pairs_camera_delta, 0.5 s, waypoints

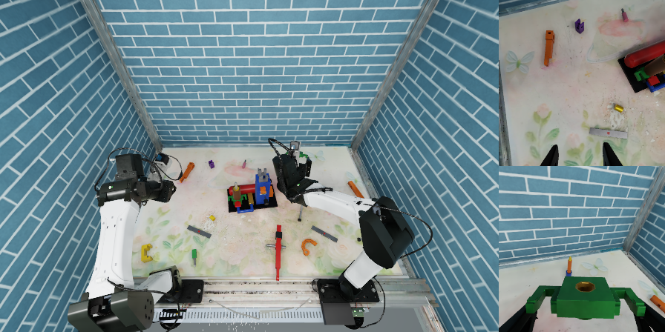R 190 -33 827, 37 -54 75, 93 18 -33, 85. L -285 78 719, 15 5 99, 97 18 -16, 37. Camera 861, -1 -64 -77

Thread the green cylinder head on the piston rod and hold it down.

R: position x=-40 y=+45 z=-45 rotation rx=+5.8 ry=-3.0 rz=-8.9 grip=-41 | L: rotation rx=+0.1 ry=+0.0 rz=+0.0 grip=+1
